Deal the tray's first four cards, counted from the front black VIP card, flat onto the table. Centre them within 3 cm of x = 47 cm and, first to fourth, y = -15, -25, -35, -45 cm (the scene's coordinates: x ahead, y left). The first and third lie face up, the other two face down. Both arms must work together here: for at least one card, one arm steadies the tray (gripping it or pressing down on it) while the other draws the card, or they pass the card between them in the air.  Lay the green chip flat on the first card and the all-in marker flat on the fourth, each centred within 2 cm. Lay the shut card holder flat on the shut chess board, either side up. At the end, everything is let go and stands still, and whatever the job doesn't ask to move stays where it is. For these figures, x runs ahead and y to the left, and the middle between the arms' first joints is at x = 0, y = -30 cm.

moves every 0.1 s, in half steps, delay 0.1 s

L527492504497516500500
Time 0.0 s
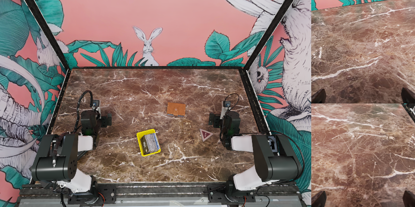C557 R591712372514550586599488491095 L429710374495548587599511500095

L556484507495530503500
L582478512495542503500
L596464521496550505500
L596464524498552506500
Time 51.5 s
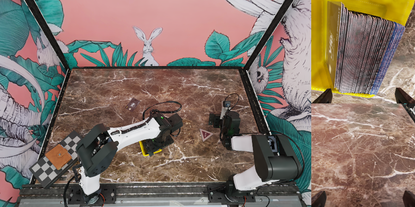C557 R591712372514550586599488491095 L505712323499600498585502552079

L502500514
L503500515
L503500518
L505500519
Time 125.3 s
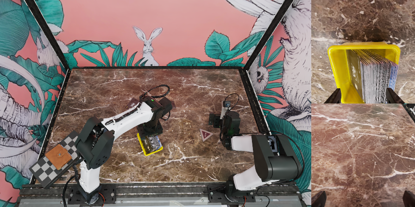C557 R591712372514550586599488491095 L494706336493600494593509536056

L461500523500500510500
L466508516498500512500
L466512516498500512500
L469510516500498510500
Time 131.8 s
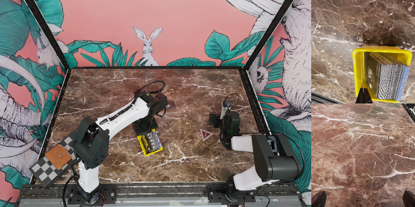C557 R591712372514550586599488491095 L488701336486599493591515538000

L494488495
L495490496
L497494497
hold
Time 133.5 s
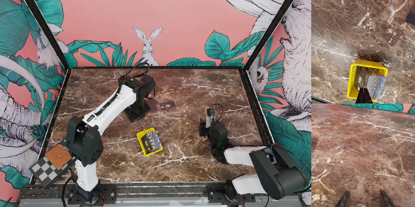C557 R565708362492542590599492513037 L483690350498600500584502554000

R430468472518492512500 L510512513
R431468470520492513500 L510512513
R433470472520492513500 L507512511
R431474470518492512500 L504506508
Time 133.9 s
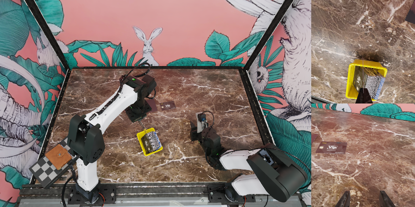C557 R551705356481535592597494523037 L484691350498600498584502554000

R431478470517494511500 L502500510
R431478470517494511500 L502498507
R433476472516494513500 L501500506
R433472475517494514500
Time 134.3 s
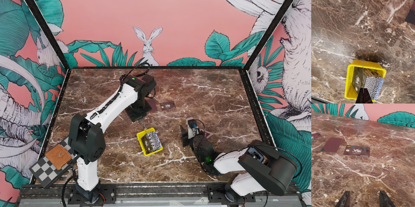C557 R537704350471528591595495532037 L484692351499600498584502555000

R428466478519492515500
R422464479520492516500
R421464477520490516500
R422464476519490515500
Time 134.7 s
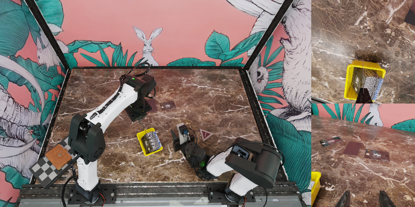C557 R525702344462522590592496540037 L484692351499600498583502555000

R422464476519490515500
R422464476517490514500
R449474484514494511500
R456476485512494510500
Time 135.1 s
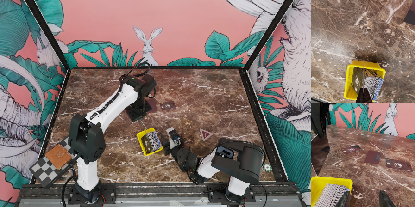C557 R510699339452512587588498548037 L484692351499600498584502555000

R457480486511496509500
R450482483511494509500
R464484487508496506500
R475488490507496503500
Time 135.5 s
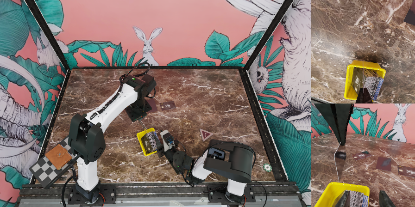C557 R504697337449508586586498551037 L484692351499600498584502555000

R478490492507498503500
R472492490506496505500
R473494489505496504500
R479492491505498504500
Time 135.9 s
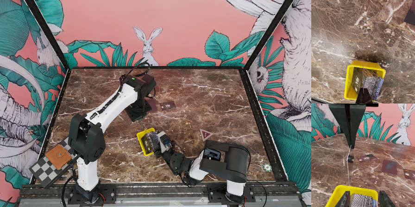C557 R500696335447505585585498553037 L484692351499600498584502555000

R479492491505498504500
R478494492
R479496491504498501500
R487498494
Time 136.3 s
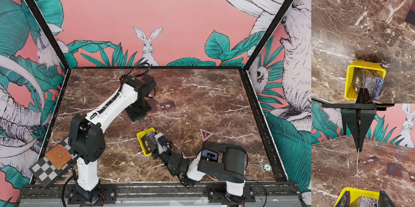C557 R497695334445503584584498555037 L484692351499600498584502555000

R493500497
R496502499
R496500499
R496500499
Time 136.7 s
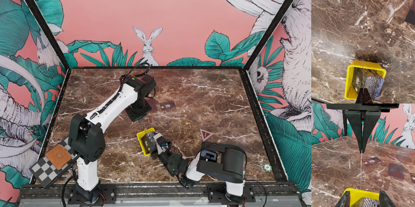C557 R497695334445502583583498555037 L484692351499600498584502555000

R496500499
R496500499
hold
hold
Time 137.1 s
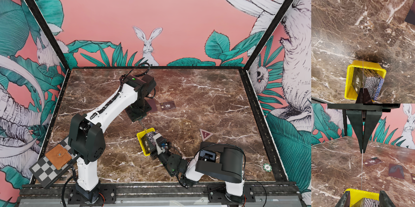C557 R496695334445502584584497555037 L484692351499600498584502555000

hold
hold
hold
R490500512
R483500525
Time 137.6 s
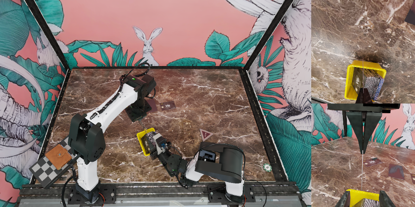C557 R496695334445501584584498555037 L484692351499600498584502555000

R479502532
R484510533
R489516527498498493500
R490516522498498493500
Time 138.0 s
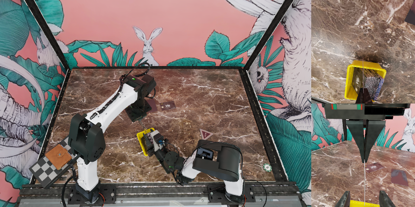C557 R493693337446498584584500554037 L484692351499600498584502555000

R491516518498498493500
R489514520498498493500
R491514521496498492500
R491514521496498492500
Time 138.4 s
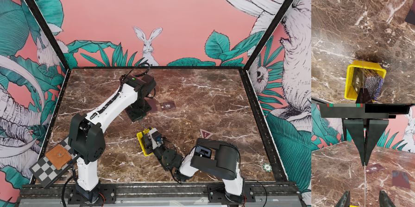C557 R491693340446498584584500554037 L484692351499600498584502555000

R493516515496498492500
R497516510498498493500
R499518507497498495464
R501516506497498495464
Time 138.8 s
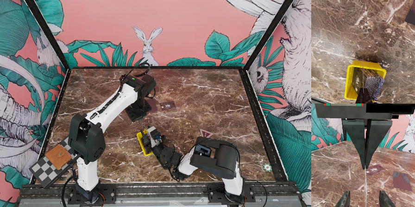C557 R490694341446499584584499554026 L484692351499600498584502555000

R501510506497498495486
R501510506497498495500
R501510506497498495500
R500510503497498495500
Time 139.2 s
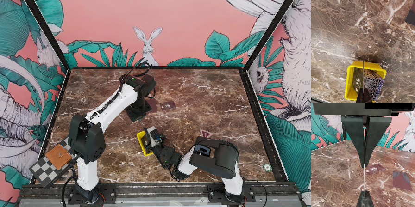C557 R490694342446499584584499554000 L483692351499600498584502555000

R499510502497498495500 L503500497500500500530
R500510500497498495500 L503500497500500500530
L503500497500500500520
R503490500
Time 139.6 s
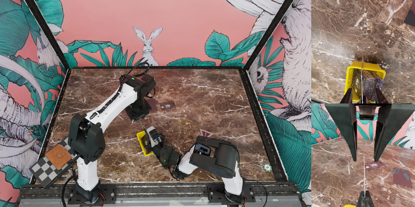C557 R490697342445504583583496555000 L483692352499600498584501555028

R503482500504502508500
R503482500504502508500
R503482500504502508500
R503482500504502508500
R503486500503500505500
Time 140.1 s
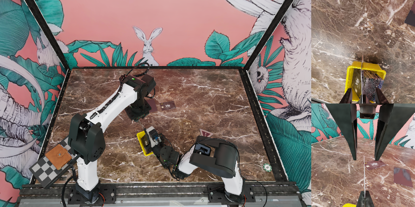C557 R489697342445504583583497556000 L483692351499600498583502555029

R503490500
R501494498
hold
hold
